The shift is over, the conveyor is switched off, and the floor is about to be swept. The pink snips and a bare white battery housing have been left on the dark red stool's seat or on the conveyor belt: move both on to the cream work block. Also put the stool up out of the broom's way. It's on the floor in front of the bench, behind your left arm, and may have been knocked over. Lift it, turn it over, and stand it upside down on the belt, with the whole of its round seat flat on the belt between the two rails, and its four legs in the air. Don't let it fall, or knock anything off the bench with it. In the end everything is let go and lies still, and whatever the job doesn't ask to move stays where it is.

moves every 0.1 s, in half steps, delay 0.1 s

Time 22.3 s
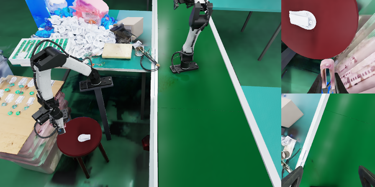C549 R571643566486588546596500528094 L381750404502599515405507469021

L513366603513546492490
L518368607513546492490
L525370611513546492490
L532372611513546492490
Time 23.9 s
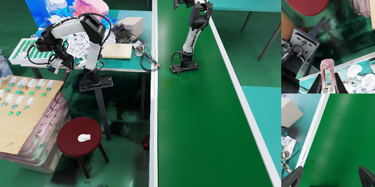C549 R571643566486588546596500528094 L396692463517598508423508564021

L548462579514522502490
L550466579514524502490
L546470573514520502490
L547474576516520503490
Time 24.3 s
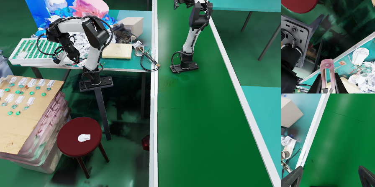C549 R571643566486588546596500528094 L404689476517598506440506580021

L548478579516520503490
L543480577518520504490
L543484581519520506490
L544488586521520507490
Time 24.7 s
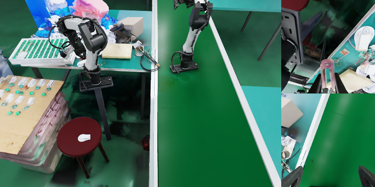C549 R571643566486588546596500528094 L411689485517598505454504589021

L544492586522522505490
L546496586520520502490
L550502585518520502490
L555506589518522502490
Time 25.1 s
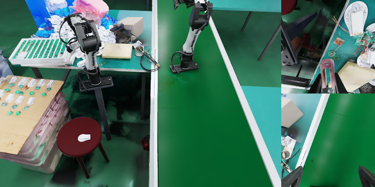C549 R571643566486588546596500528094 L419690495515599506470499596021

L558508588520522502490
L557510585520520502490
L557512583520520502490
L558516582520520504490
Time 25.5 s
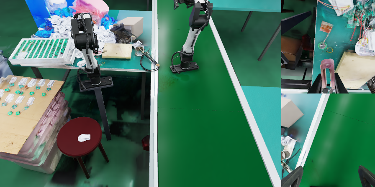C549 R571643566486588546596500528094 L428693505515599508485494599021

L558520582519520506490
L545516569517514505490
L542518566517512505490
L541516563518512504490
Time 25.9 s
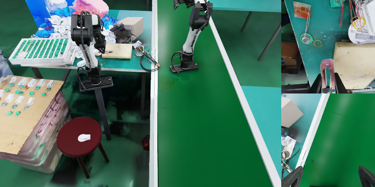C549 R571643566486588546596500528094 L437698513514599509498491600021

L531510554516508503490
L528514549514506502490
L522514543512504502490
L519514538512504502490
